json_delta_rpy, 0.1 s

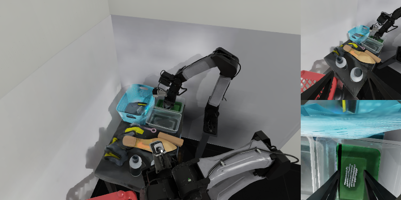R 279 -268 25, 25 5 -97, 6 -100 -4, 57. L 231 213 227, 57 -69 -45, -76 -64 1, 79. Camera 156 517 821, 20 -70 -69, -96 -28 0

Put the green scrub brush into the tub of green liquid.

{"right": {"position": {"x": 0.1, "y": 0.1, "z": 9.2}, "rotation": {"roll": 0.2, "pitch": 0.1, "yaw": 0.0}, "grip": 0.63}, "left": {"grip": 0.87}}
